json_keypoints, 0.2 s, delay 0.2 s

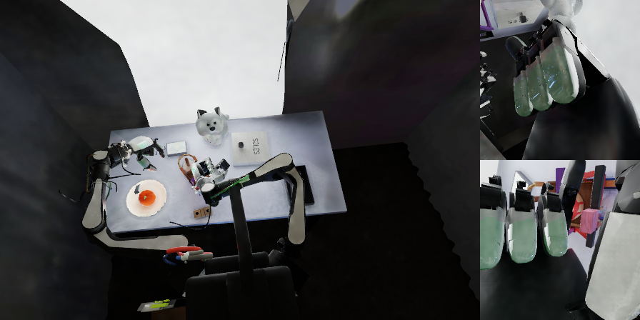R 376 47 191, 24 -61 -76, -66 -68 33, 34, tips 29 96 69, 35 40 76, 15 70 -3, 30 67 -19, 44 66 -31. L 426 322 216, -27 -50 -82, 88 -47 -1, 55, tips 5 -115 87, 5 -36 91, 16 -80 19, 36 -79 13, 54 -79 7. Camera -182 -5 1281, 48 -3 -88, -9 -100 -1
{"right": {"points": [346.9, 119.9, 282.2, 393.5, 65.2, 182.4, 358.2, 28.8, 200.3], "thumb": [29.4, 96.4, 69.3], "index": [34.8, 40.0, 76.1], "middle": [14.7, 69.7, -3.3], "ring": [29.8, 66.9, -18.7], "little": [44.0, 66.2, -31.4]}, "left": {"points": [458.8, 382.0, 314.9, 459.2, 304.2, 216.2, 393.3, 339.1, 216.6], "thumb": [5.3, -114.9, 87.1], "index": [4.9, -35.8, 90.8], "middle": [16.0, -79.5, 19.4], "ring": [36.0, -78.9, 13.2], "little": [54.0, -79.5, 7.3]}}

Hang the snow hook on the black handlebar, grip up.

{"done": true}
